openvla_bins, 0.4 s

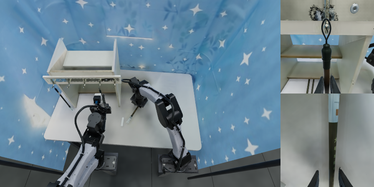R -17 83 1044, -10 50 86, 85 49 -19, 30. L -209 18 820, -5 -84 54, 100 -3 5, 9. Camera 947, 2 -53 -85

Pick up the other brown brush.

128 129 128 128 128 128 83 128 129 129 128 128 128 0
